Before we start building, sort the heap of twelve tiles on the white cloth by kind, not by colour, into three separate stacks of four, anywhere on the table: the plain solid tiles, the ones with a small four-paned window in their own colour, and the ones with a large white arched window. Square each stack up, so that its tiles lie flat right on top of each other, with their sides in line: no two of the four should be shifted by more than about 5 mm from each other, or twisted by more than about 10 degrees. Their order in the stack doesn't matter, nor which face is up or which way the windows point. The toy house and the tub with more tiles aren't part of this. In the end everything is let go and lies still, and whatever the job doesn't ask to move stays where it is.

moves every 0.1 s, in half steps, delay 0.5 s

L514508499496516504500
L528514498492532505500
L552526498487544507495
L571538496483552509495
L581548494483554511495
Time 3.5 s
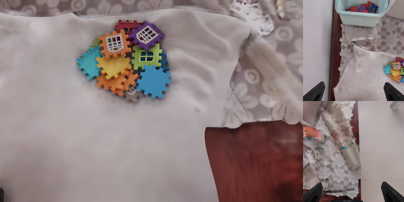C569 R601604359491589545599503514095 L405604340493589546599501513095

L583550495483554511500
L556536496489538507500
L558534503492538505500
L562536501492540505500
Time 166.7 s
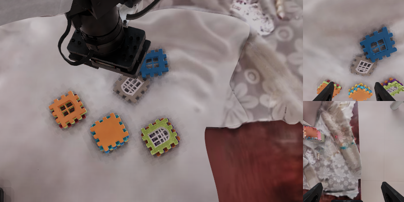C569 R601604359491589545599503514094 L473667327501600495596498473066

L523496508494474502500
L516496503494478502500
L514496503494482504500
L514496503496484502500
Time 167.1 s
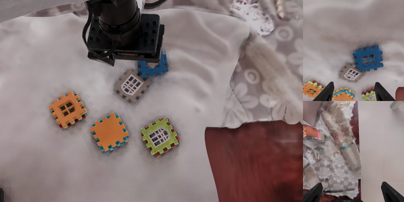C569 R601604359491589545599503514094 L478667330503600493600497494066

L516496503496484502500
L514496503496486502500
L514496503496488502500
L508496501496492502500
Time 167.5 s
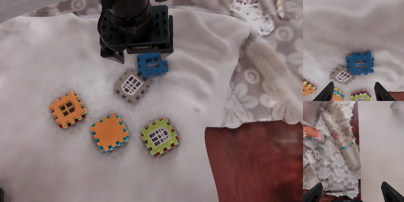C569 R601604359491589545599503514094 L481667332504600492600497505066

L502496498496494504500
L500496496
L500496496
L500496496
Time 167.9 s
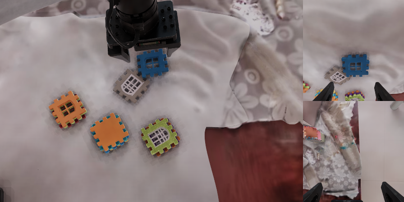C569 R601604359491589545599503514094 L484667333504600492599497511066

L500496498
hold
hold
hold
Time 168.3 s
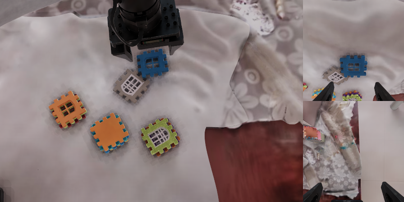C569 R601604359491589545599503514094 L484667333504600491599498513066

hold
hold
hold
L500512506
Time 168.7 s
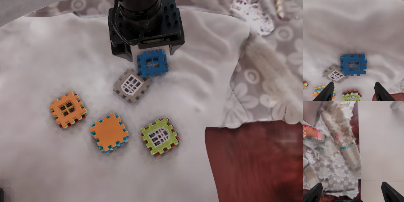C569 R601604359491589545599503514094 L484667332503599490599498514066

L497524512
L497534514500500498500
L497538514
L495538510
L493530509
L493528509
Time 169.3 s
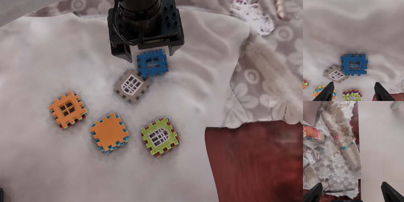C569 R601604359491589545599503514094 L484668332503599490599499514066

L493526507
L492528505
L490526503
L490526503
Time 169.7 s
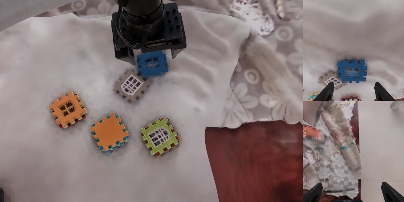C569 R601604359491589545599503514094 L485672333503599490599498514066

L492524503
L492520503
L492518503
L490514503
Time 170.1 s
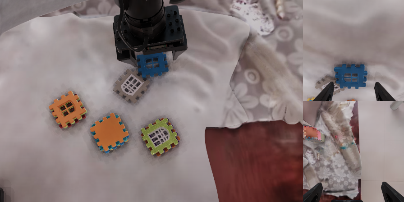C569 R601604359491589545599503514094 L485674333504599490599498514066

L490514503
L490514501
L490512501
L490510503
